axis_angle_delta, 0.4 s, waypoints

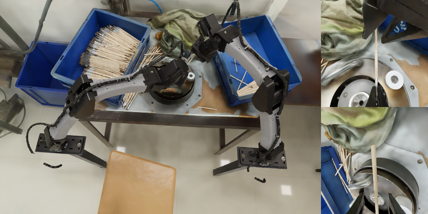R 413 -124 136, 25 35 -90, -48 -76 -43, 34. L 335 -72 131, 66 -43 -62, -55 -83 0, 4. Camera -173 1 992, 36 1 -93, 7 -100 1

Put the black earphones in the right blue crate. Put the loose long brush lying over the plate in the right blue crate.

right position: 0.2 0.0 -0.2; rotation: -0.58 -0.04 -0.81 0.7; gripper: 0.0
left position: 0.1 0.1 0.0; rotation: 0.43 -0.57 0.70 0.2; gripper: 0.0
